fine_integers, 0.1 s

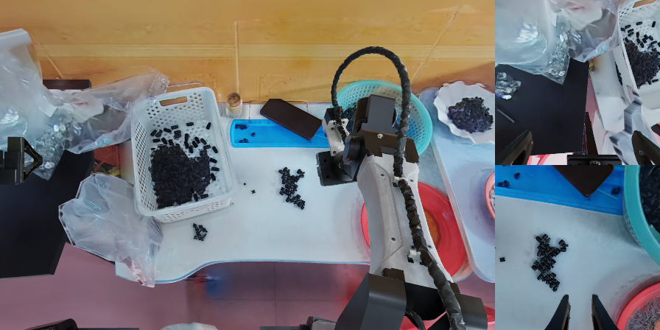R 341 -280 119, 37 8 -92, 16 -99 -2, 24. L 273 272 297, 45 0 -89, -2 -100 -1, 93. Camera 40 -101 728, 46 0 -89, -1 -100 0
34082,-27956,11872,-30215,-2404,-5931,2357,27279,27194,29682,-30491,321,-7263,9320

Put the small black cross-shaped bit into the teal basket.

32097,-25221,11244,-29751,-3495,-6654,2372,27274,27192,29683,-30493,321,-7263,9320
